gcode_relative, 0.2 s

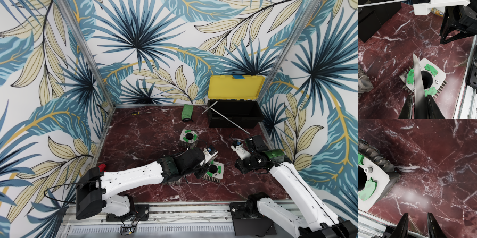R 183 -252 140, 26 14 -95, 40 -92 -3, 25. L 172 -74 207, 37 -69 -62, -88 -48 1, 17. Camera -102 69 880, 62 -2 -78, -2 -100 1

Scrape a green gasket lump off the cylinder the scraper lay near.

T1 G91 G1 X3.7 Y21.2 Z0.5 A-0.8 B0.9 C5.2 S22.8
T2 G91 G1 X-6.0 Y16.3 Z-23.5 A2.6 B1.1 C-1.9 S0.0
